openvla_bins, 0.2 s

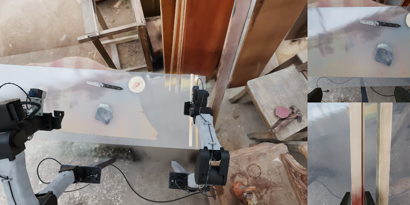R 204 25 1048, 2 -8 100, 100 6 -2, 20. L -401 41 757, 4 -28 96, 100 7 -3, 92. Camera 1048, 0 -20 -98

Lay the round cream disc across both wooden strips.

128 125 116 137 128 128 82 128 128 128 128 128 128 255
